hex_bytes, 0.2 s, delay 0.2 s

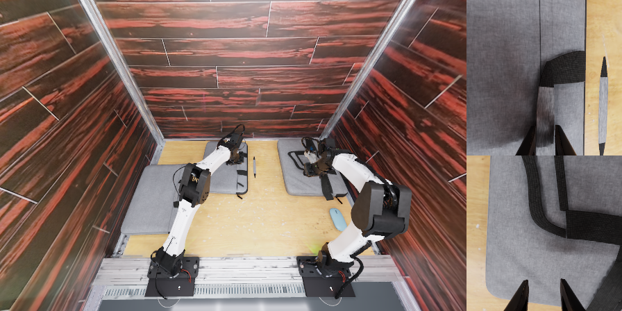R 391 693 438, -4 96 29, 99 1 12, 35. L 24 754 561, 25 90 35, 97 -24 -8, 17. Camera 801, 0 78 63, 100 1 0

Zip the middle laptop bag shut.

8AA8FB8347E87E28549FD8147EE8148008077F3FFF
